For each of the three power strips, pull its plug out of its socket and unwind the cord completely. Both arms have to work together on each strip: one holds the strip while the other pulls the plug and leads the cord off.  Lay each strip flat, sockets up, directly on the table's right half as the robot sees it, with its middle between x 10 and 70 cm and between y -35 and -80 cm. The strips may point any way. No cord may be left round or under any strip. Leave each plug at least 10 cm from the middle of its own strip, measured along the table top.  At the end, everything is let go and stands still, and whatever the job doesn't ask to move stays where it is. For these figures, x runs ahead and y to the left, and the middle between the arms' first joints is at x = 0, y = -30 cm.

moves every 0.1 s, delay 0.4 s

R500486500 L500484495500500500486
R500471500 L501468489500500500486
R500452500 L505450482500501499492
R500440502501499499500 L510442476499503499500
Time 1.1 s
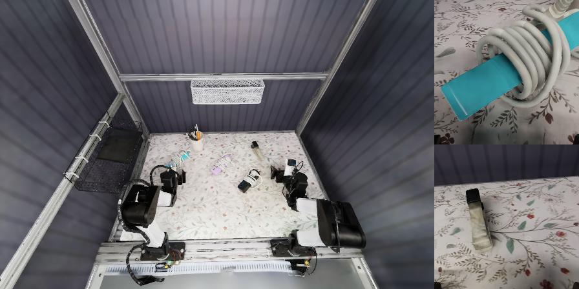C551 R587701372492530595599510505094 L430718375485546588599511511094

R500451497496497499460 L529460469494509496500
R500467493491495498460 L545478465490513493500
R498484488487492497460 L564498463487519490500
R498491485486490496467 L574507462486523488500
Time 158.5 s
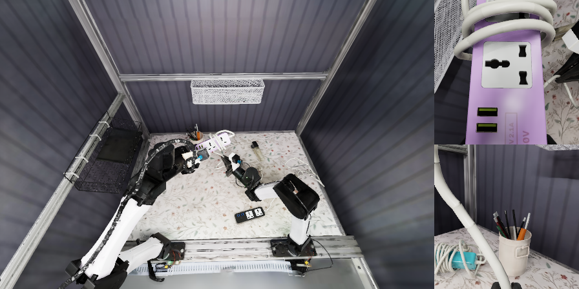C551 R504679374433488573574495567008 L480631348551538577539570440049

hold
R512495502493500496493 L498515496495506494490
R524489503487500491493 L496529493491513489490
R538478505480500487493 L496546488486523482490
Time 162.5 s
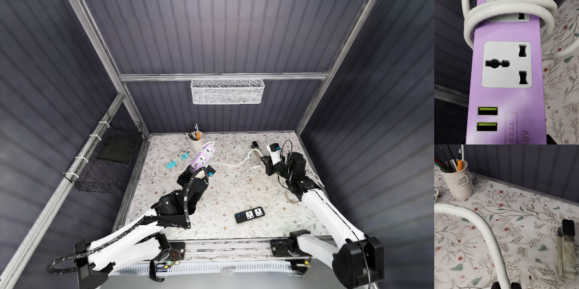C551 R554673368452541578586505550008 L471657343502532595566571475049

R482472544512495502493 L535501484491566490490
R488455543513496503493 L533501479488567497490
R494448539512497503493 L528494476489567502490
R505439528510499503493 L524493472491561510490
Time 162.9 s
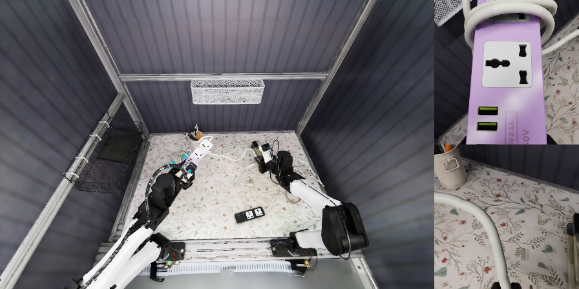C551 R550687379451544575585506552008 L468653347537523590574552457049

R514436519507501502493 L521500466493554515490
R513455508504501502493 L517505461495538510490
R506475500 L511511461493525505490
R499492494 L508514465491515500490
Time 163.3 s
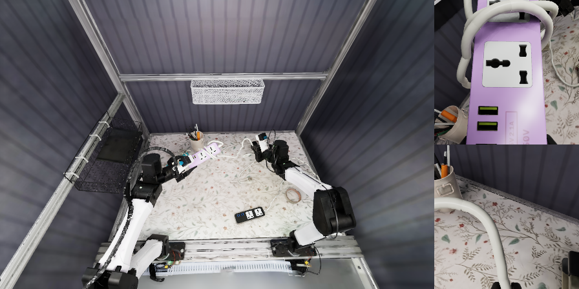C551 R547677393449537578584503554008 L472653351574533559543544421049

R497493494 L506509474492510498490
R498490495 L506504481493507497490
R498489496503499500493 L506502484493506496490
R498488496503499500493 L505501488494504496490
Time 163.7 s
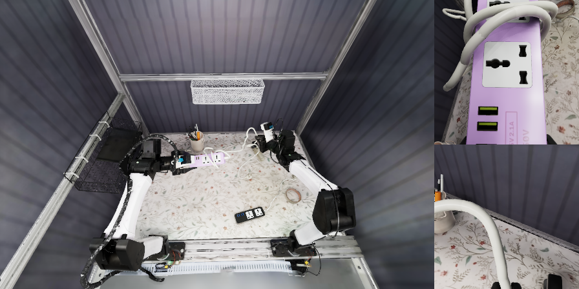C551 R551666398450533580585502552008 L475653347584544533509548413049

R499489497503499500493 L504500491495503497490
R500492499 L503500495496501498490
R500496500 L502500498
L501500500
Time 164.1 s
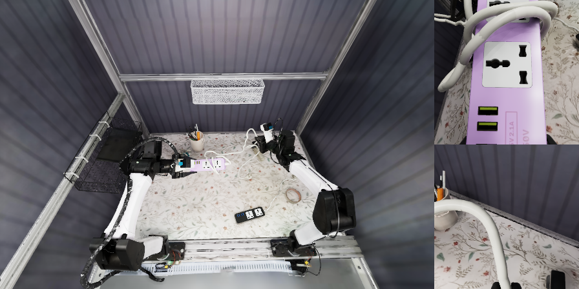C551 R551666397449534579585503553008 L476654343585545527504545411049

hold
hold
hold
R507471502503502501493 L499501501504505510490
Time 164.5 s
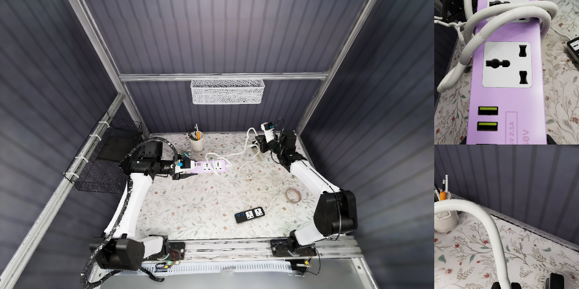C551 R551664396449533580584502553008 L477654341587544523503542409049

R515443503504503503493 L499502501507510520490
R514415502508503505493 L497504501513511530490
R511403499510503507493 L494512497516508536490
R495411495511500509493 L489519494518501541490
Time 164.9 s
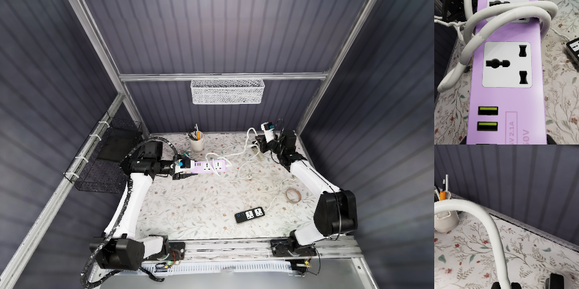C551 R551664396449533579584502554008 L477654341587544523503541409049

R483425496509497511493 L486520497520496544490
R475441495507495511493 L482517501522489545490
R468447493507494512493 L478510505525484545490
R472459488505495511493 L475505510525477542490
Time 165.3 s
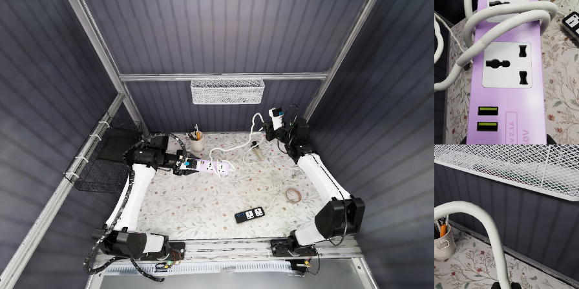C551 R554635398449519584585498552008 L480652342578560521482552416049

R479468485504497510493 L472504515523471539490
R492476479503500508493 L470504519520465534490
R503474471504502507493 L469502520519461529490
R518477466504505506493 L470500519517458522490
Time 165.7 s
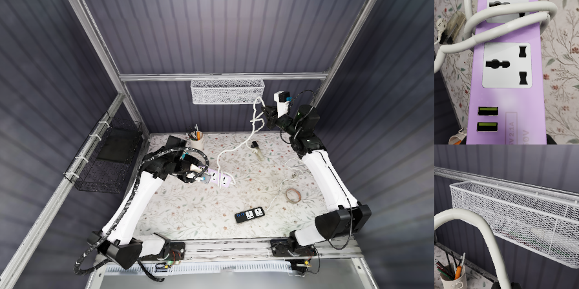C551 R546610393443501582582497557008 L482658337550580533460555427049

R528486468503508505493 L472497516517456517490
R540505477498510503493 L472492514519454509490
R550520486495513501493 L473489511522454503490
R559536493491515499493 L474487510526455496490
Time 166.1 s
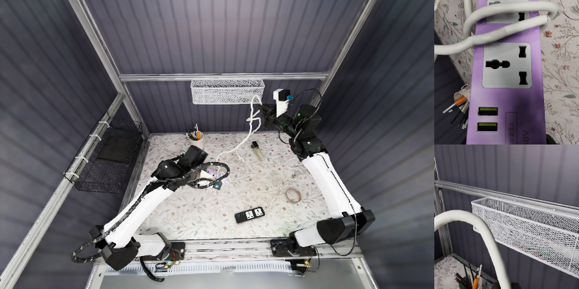C551 R542603385439495579580500561008 L482661338516584552460554426049

R560547493488514497493 L475485510530456491490
R559559495485513496493 L478483510535460485490
R557568497482512495493 L480485510538463482490
R549580502480509494493 L481483510541470477490
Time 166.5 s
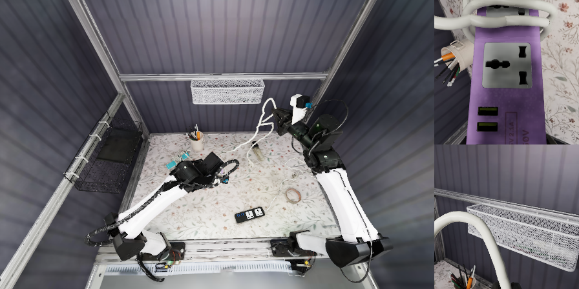C551 R555601374447492584585499553008 L480662340490578561484559421049

R543589505479508494493 L482475510545475471490
R529599510480505494493 L483470511545484466490
R518604512482503494493 L487467511543491463490
R504600519487500495493 L492469512537500461490
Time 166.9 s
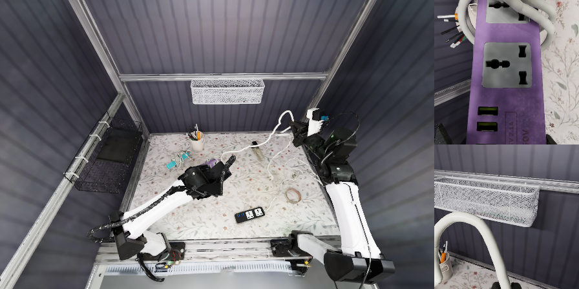C551 R575616371461505592592501539008 L478662341478566571518575436049

R498595527491499495493 L496468513532508461490
R492583538495499496493 L500470513524518461490
R487571543498498496493 L503470511518527462490
R486551546501499497493 L508471507511536466490
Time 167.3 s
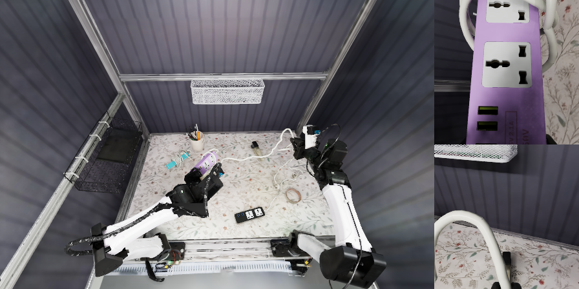C551 R584645373467526591594503533008 L475662341490548587548579462049

R488537546503500497493 L514473503507544470490
R496518539503501498493 L519478498502551477490
R502503534504503499493 L523484492499556484490
R514479526505505499493 L526487486497559493490
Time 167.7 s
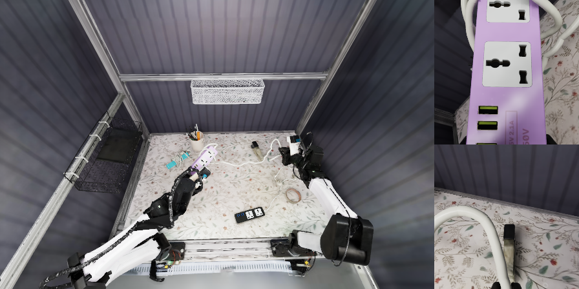C551 R580673383464536586593505537008 L472660343520534592569562462049

R521468518504506500493 L524481483498559499490
R528455511503507500493 L520480481501553507490
R533448505500508501493 L513487478502548514490
R531433500501507503493 L507495476506539521490
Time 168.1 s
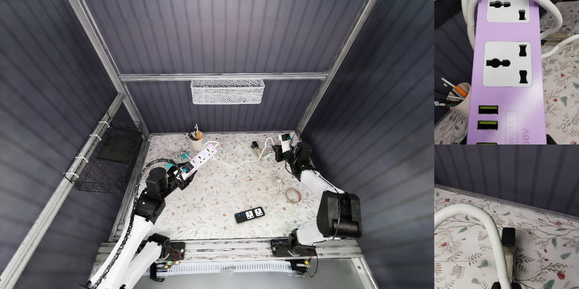C551 R578679393463536586592503538008 L471658346560530574562541433049

R527420497503506504493 L502506477507532527490
R518413496507504506493 L498516477509522533490
R511414496509503508493 L495519480512516538490
R496423496510500509493 L491522485516507544490
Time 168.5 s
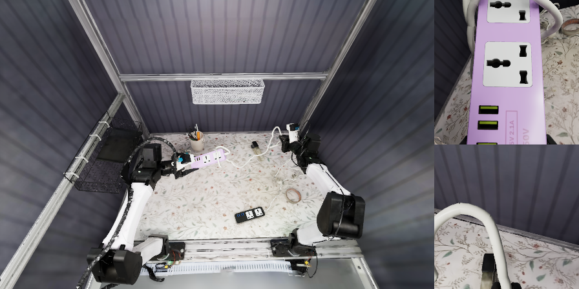C551 R585662398469529591595499533008 L477652347585538536520540410049

R486429497511497510493 L487524493520501548490
R476438499511495510493 L482525499521493551490
R467443501511493510493 L477519504524487552490
R475467505506495508493 L474509508521486538490
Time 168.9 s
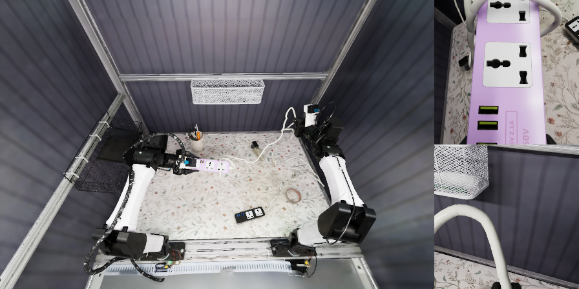C551 R591629398472514595596496529008 L480651342579558521485551415049

R489489509502498507493 L472502513515486524490
R501507513498501505493 L472499514510488513490
R504513514496501504493 L478499511507491509490
R505512513497502503493 L483498508506493506490
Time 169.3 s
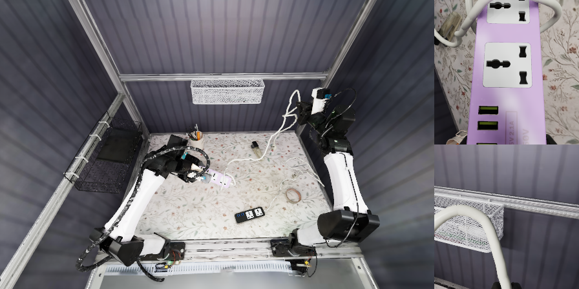C551 R584605395466497594594497534008 L483659337549582530458553426049

R505511512497502503493 L485498507505494505490
R504508510498502503493 L488498505504495503490
R504505506 L492499503503497502490
R503501503 L497501502
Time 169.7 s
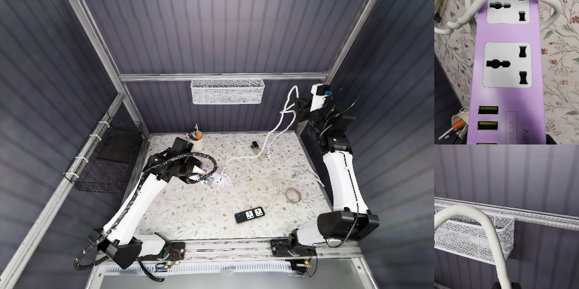C551 R581602395464494593593499536008 L479660339537585539455552427049

L499503501
L501503501
L501502500
R500502500
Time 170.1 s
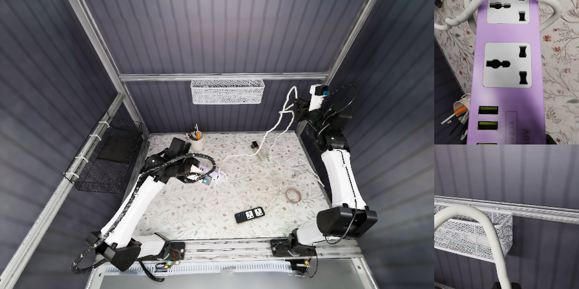C551 R581605398465496593593502536008 L476659341532584544457554428049

R499502500
R499502500
hold
hold
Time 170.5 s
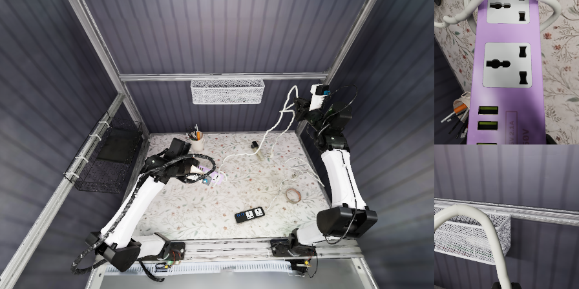C551 R582604398466495594594502534008 L476659341531584544457554428049

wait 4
R489486499503497501493 L500503500504495510490
R478471499507495502493 L499505501508489521490
R475464497509495503493 L497505502510481526490
R478460494510495503493 L492505505511473526490
R496470489507499503493 L484501508512465521490
R511478486505502502493 L481493508514461515490
R528493482502506501493 L480487507517459506490
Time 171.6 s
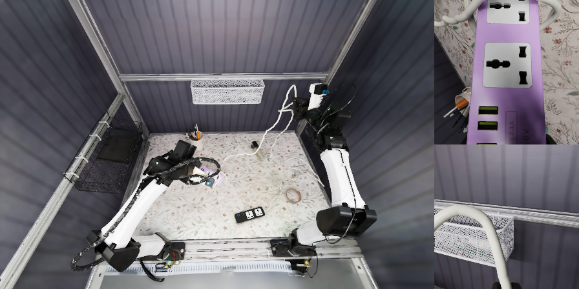C551 R579602398463493593593502537008 L478660340523585548454553429049

R542501475500509499493 L482485506519459500490
R553513473497510498493 L483484504524459493490
R556520474495510497493 L486482504528460488490
R554536481491509496493 L488481504534462482490
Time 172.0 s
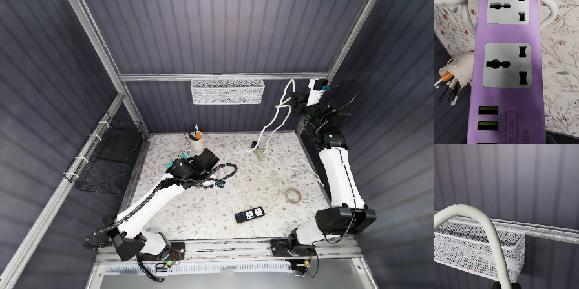C551 R577597397462488592592503539008 L478665341494583555463549421049

R552551488486509495493 L488482505537465479490
R545566494483507495493 L488479505541470474490
R539574497481506494493 L489472506545475469490
R525583501480503495493 L491469507545484465490
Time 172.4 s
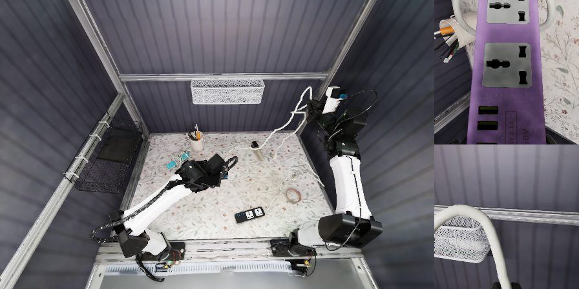C551 R596604391476493597597504525008 L477662342479574564497565424049

R514589504481500495493 L495468508543491462490
R502593510484498496493 L499469509537500461490
R497596515486498496493 L504468510532508460490
R492584518491497496493 L508468510525519460490
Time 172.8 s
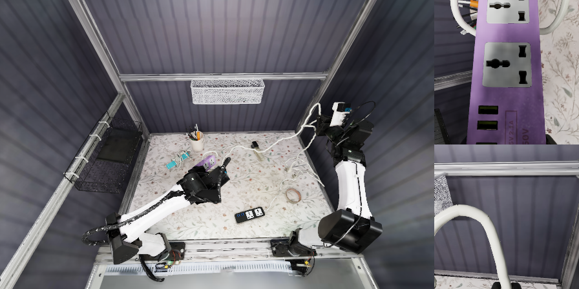C551 R613625390487511599599504512008 L475663342476558578530581449049

R488570521496496495493 L511469509519528460490
R489551518500496495493 L516468507512538463490
R493538514502497496493 L522469503508546467490
R500519509503499496493 L527472498502553474490
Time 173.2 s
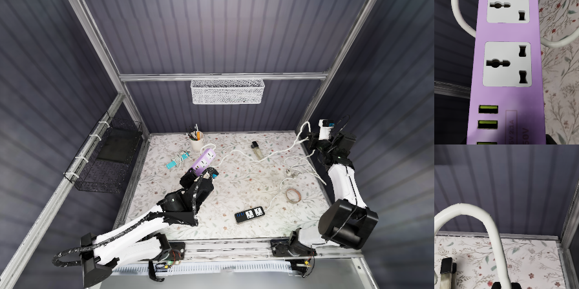C551 R615656392488531594599506511008 L472662342496539592558576470049

R504507507504500497493 L532477491498559480490
R511491505504501497493 L535481485495563489490
R516482504503502498493 L533478482495565494490
R523465503503504499493 L529473480497562502490
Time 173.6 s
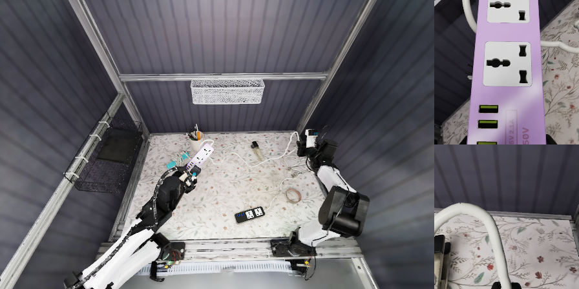C551 R611676396486536592599505514008 L468659346531529591573554458049

R530447503503505499493 L524478475499557509490
R531430502505505499493 L518485471502548517490
R528422500505504500493 L513493470504540522490
R519415497507503502493 L508503472506530528490
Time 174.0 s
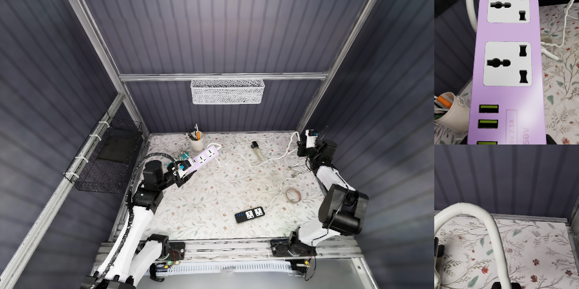C551 R614675397488534593599503512008 L471658348570533563550539423049

R511411496509501503493 L505509473508523532490
R501412496512499504493 L501513478512514539490
R495414496515497505493 L496515485516507543490
R490421497516496505493 L491516492517498543490
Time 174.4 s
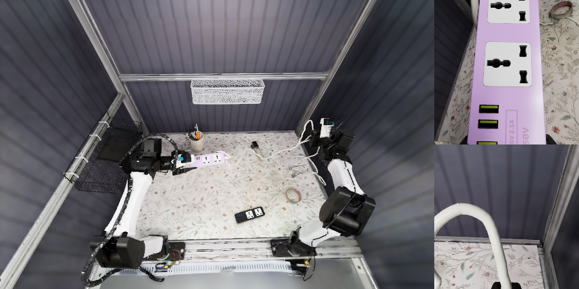C551 R625652399496526596600499505008 L475652347583547530507546411049

R488426498516496505493 L487514497519491541490
R490432500516496505493 L485508499515481525490
R493435501516496504493 L485507502510473509490
R496439502516497503493 L487507504502466488490
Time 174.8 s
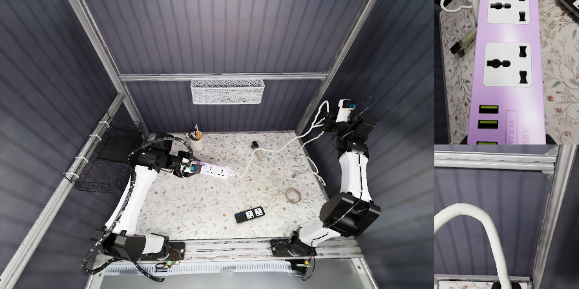C551 R627622399497510599600498503008 L479656341567570525474554420049

R499440502516498502493 L493503506499463474490
R501444501515499502493 L499498506499465466490
R502448500514499502493 L503492507500467462490
R503456499512500502493 L505487508501471464490
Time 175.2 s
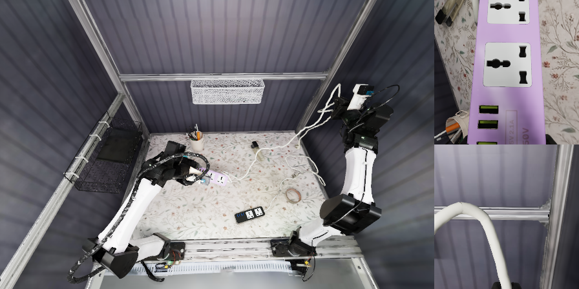C551 R626601398496493600600501504008 L478661338546579540471556423049

R504462499510501502493 L507484509501475466490
R504476499507501502493 L507481510502483476490
R503487500504501502493 L506482510503489484490
R502496501 L504483509504494491490
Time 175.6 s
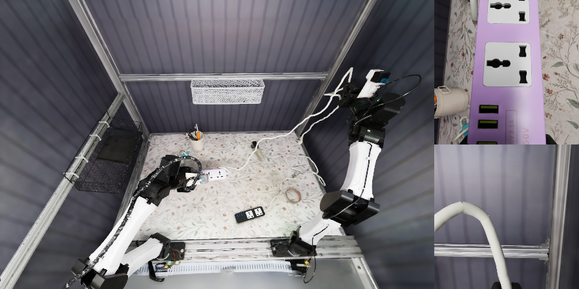C551 R627585399495479598600501506008 L476666337549569553513555417049

R502497501 L503487506504497495490
R502497501 L502490504504498497490
R502497501 L502491503504498498490
R501497501 L501492503504499498490
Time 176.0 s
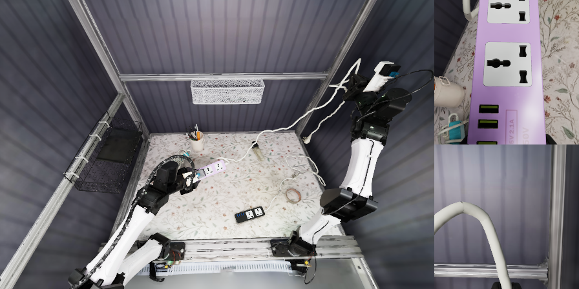C551 R627578398495472596600501505008 L476664339553559561538548421049

R500497500 L500494502503499499490
R499497499 L499497502
R499497499
R499498499
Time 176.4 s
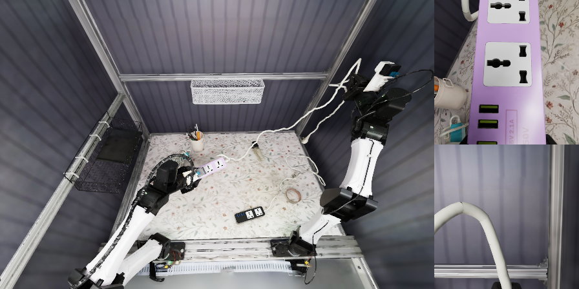C551 R628578399496472596600502505008 L477663339554556563541548422049

hold
hold
R500502501
R500502501
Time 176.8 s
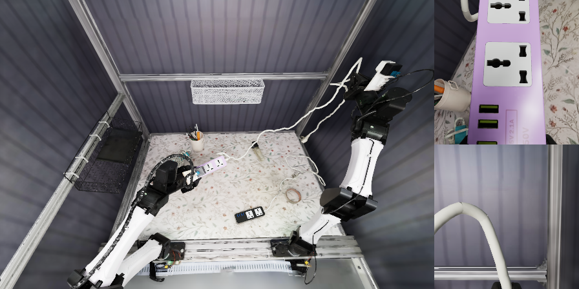C551 R628577398496471596600502504008 L477661340554554565542549424049

R500502501
hold
hold
hold
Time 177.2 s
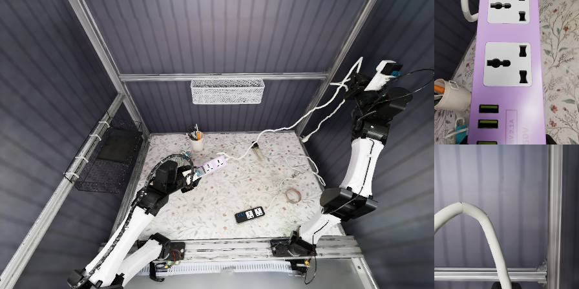C551 R628577398496471596600502504008 L477661340554554565542549424049

hold
hold
hold
hold
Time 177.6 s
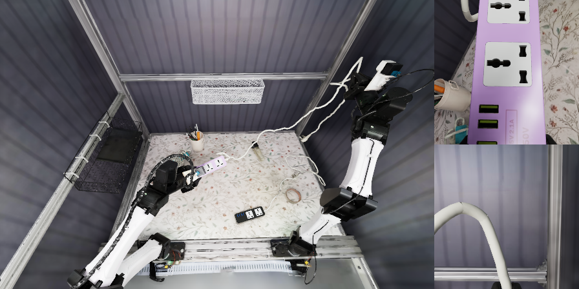C551 R628577398496471596600502504008 L477661340554554565542549424049

hold
hold
hold
hold
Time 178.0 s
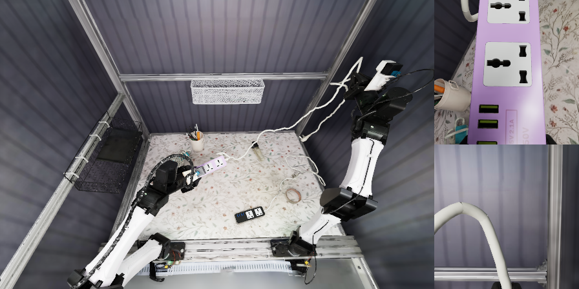C551 R628577398496471596600502505008 L477661340554554565542549424049

hold
hold
hold
hold
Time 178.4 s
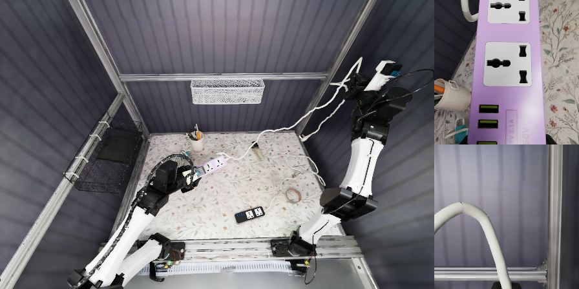C551 R628577398496471596600502505008 L477661340554554565542549424049

hold
hold
hold
hold
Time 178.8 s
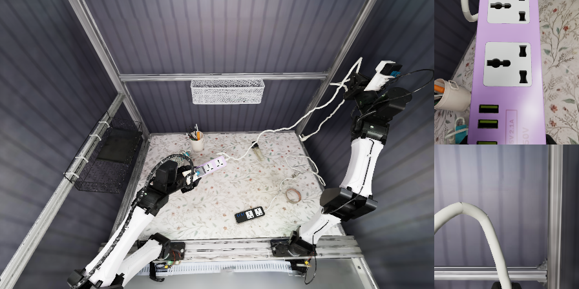C551 R628577399496471596600503505008 L477661340554554565542549424049

hold
hold
hold
hold
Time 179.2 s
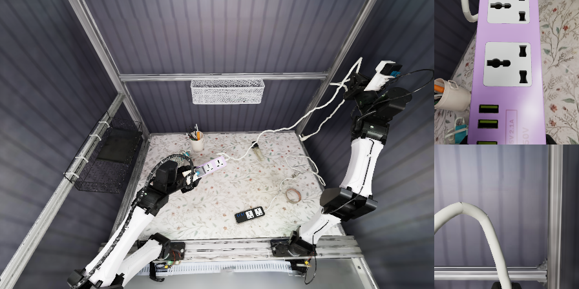C551 R628577399496471596600503505008 L477662340554554565542549424049

hold
hold
hold
hold
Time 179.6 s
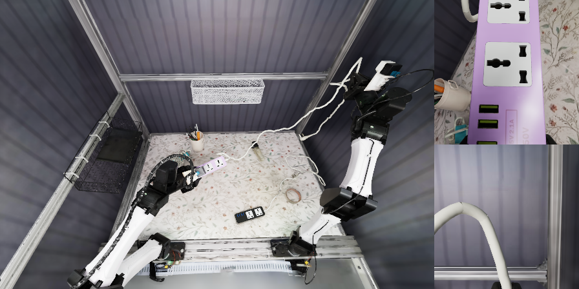C551 R628577399496471596600503505008 L477662340554554565542549424049

hold
hold
hold
hold
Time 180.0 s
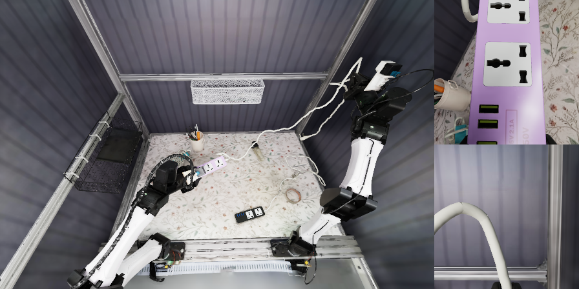C551 R628577399496471596600503505008 L477662340554554565542549424049

hold
hold
hold
hold
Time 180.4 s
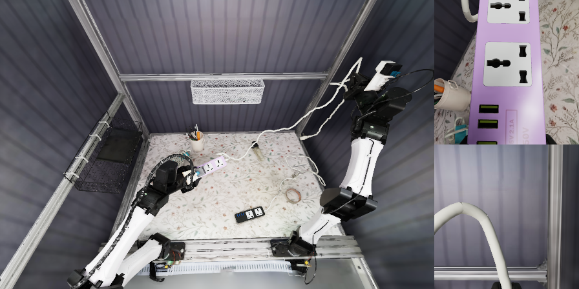C551 R628577399496471596600503505008 L477662340554554565542549424049

hold
hold
hold
hold
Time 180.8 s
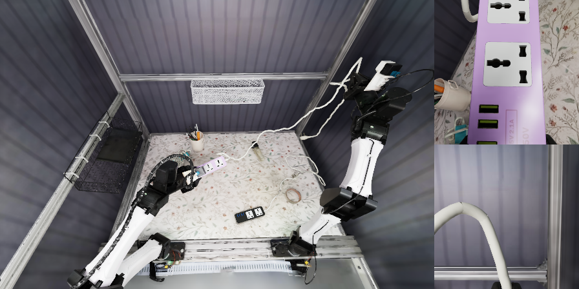C551 R628577399496471596600503505008 L477662340554554565542549424049

hold
hold
hold
hold
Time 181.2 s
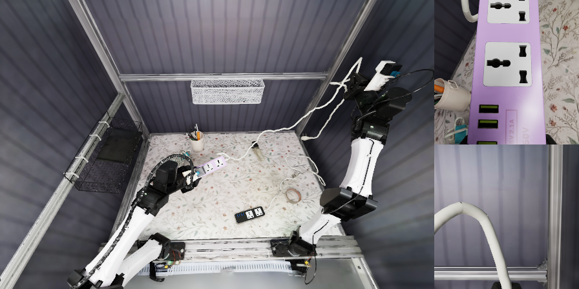C551 R628577399496471596600503505008 L477662340554554565542549424049

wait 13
R499499500 L510510498495501500490
R499497500 L521521496491503499490
R498496500 L533535494485504498490
R497494500500499500493 L539543494481504498490
R496493500 L545547494479504497490
R496493500 L549547495478503495490
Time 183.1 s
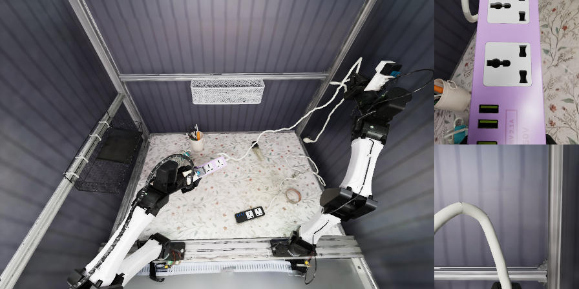C551 R628577399496471596600503505008 L478663339554556563541548422049

R496494500 L552549493477504494490
R496495501 L553549492477504494490
R497496501 L551550492480504494490
R498497502498499501493 L549551492483503494490
